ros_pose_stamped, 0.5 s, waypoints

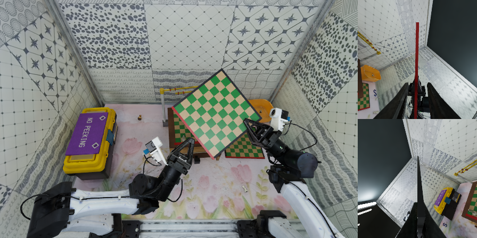R 254 -178 427, 51 76 41, 57 6 -82, 6. L 193 10 402, 72 -52 47, -57 -6 82, 35. Camera -99 49 879, 63 -1 -78, 0 -100 1
right_pose: {position: {x: 0.2542, y: -0.1779, z: 0.4272}, orientation: {x: -0.542, y: 0.038, z: -0.419, w: 0.727}}
right_gripper: {position: 0.0058}
left_pose: {position: {x: 0.1930, y: 0.0098, z: 0.4020}, orientation: {x: 0.497, y: 0.141, z: 0.531, w: 0.671}}
left_gripper: {position: 0.0351}

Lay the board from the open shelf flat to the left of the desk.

right_pose: {position: {x: 0.2543, y: -0.1779, z: 0.4271}, orientation: {x: -0.541, y: 0.038, z: -0.419, w: 0.728}}
right_gripper: {position: 0.0000}
left_pose: {position: {x: 0.2226, y: -0.0102, z: 0.4195}, orientation: {x: 0.500, y: 0.138, z: 0.529, w: 0.672}}
left_gripper: {position: 0.0360}
